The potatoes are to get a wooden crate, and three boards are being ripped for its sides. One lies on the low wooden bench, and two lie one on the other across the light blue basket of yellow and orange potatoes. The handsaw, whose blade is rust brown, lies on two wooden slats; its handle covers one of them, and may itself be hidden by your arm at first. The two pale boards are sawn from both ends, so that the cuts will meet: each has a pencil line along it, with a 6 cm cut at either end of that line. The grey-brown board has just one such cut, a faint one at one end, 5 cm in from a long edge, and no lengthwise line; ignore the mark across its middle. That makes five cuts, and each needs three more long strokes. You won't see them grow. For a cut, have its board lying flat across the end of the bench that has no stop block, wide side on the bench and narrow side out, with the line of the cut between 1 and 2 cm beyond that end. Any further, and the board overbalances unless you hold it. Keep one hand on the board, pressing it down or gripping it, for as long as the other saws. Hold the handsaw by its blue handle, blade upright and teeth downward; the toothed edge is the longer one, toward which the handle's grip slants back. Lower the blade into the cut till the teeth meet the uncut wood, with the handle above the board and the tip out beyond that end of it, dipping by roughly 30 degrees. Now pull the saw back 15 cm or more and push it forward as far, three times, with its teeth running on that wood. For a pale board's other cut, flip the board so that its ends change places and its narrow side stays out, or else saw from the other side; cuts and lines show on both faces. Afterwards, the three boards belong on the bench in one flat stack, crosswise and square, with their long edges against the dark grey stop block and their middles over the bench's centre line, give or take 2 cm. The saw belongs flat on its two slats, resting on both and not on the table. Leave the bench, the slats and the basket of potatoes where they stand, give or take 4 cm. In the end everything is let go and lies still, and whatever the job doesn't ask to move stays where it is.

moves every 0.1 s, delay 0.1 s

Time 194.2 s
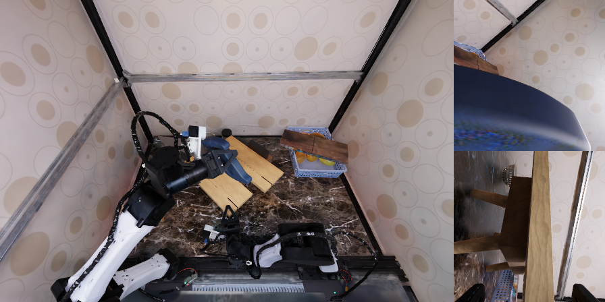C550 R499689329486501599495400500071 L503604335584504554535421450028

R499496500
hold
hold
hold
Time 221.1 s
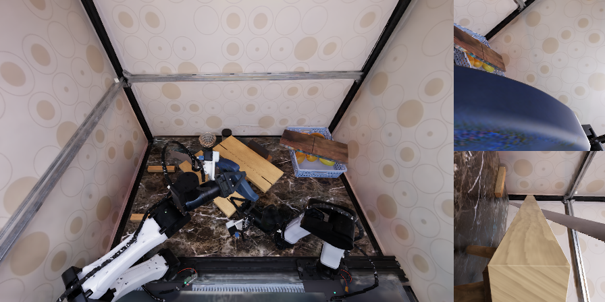C550 R501689341422500562499400500019 L510629334586504551533420450028

L501491498498492494490
L512484488498491495490
L520477479497491495490
L526470473495491495490
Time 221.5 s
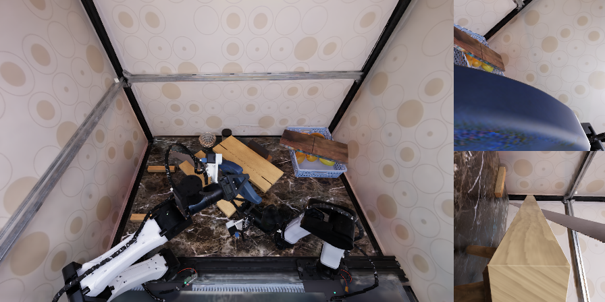C550 R501689341422500562499400500019 L516627328586504552534421449028

L528469472495491495490
L530471472495491496490
L530473472495492496490
L531473471495493496490
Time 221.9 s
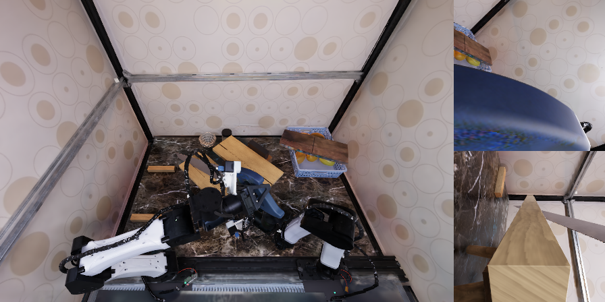C550 R501689341422500562499400500019 L529618314586505550534421449028

L530473470495494496490
L525475475495496495490
L519478479495497495490
L510485489496498494490
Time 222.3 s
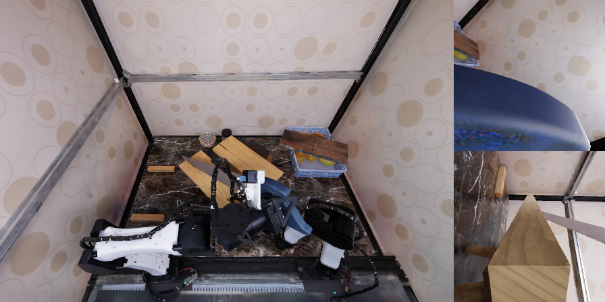C550 R501689341422500562499400500019 L541611302586505550535421449028

L505489494496499494490
L496496503496501494490
L491498507497502494490
L480505517497504493490
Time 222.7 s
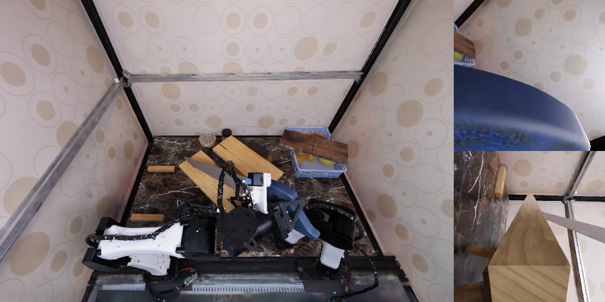C550 R501689341422500562499400500019 L542610301587505550534421448028

L471511525497505493490
L463514531498506492490
L462512531498507491490
L462513530500507491490
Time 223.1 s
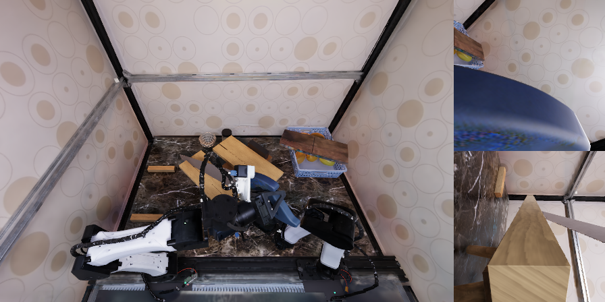C550 R501689341422500562499400500019 L530617313587505549533421449028

L464513529500508491490
L465513529501506491490
L466512530502504492490
L471510526502502493490
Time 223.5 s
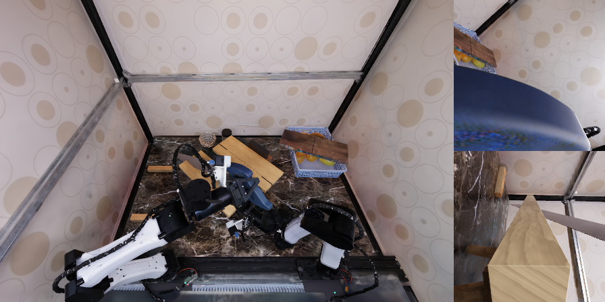C550 R501689341422500562499400500019 L516625327586504550533420450028

L475508523502499494490
L484502513502500494490
L490497505503500495490
L494496501502500496490
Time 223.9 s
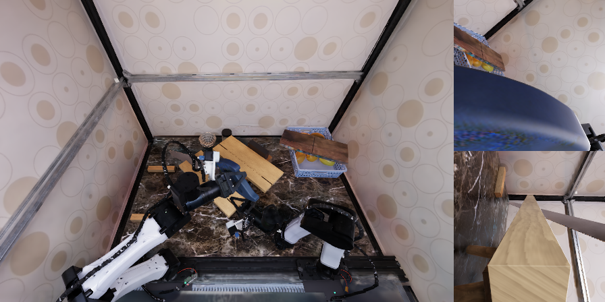C550 R501689341422500562499400500019 L510629334586504551533420450028

L495498500502500498490
L495501502501499499490
L494505504500498501490
L494504504
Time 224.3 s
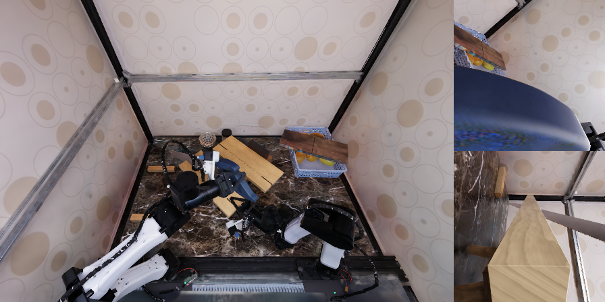C550 R501689341422500562499400500019 L510630334587505550534420450028

L495502504
L495500504501497498490
L495498504501497498490
L495498505501497498490
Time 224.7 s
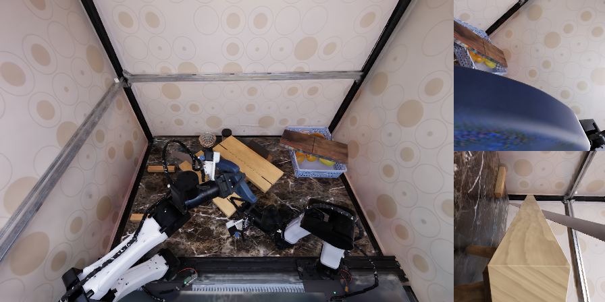C550 R501689341422500562499400500019 L510631334587507549534421450028

L495498505501497498490
L495498504501497498490
L496498504501497498490
L496498503501497498490
L497497503500498498490
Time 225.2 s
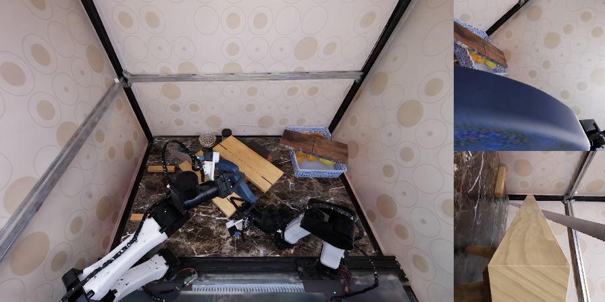C550 R501689341422500562499400500019 L510631334587506549534421449028

L497497503
L498498503
L499499502
hold
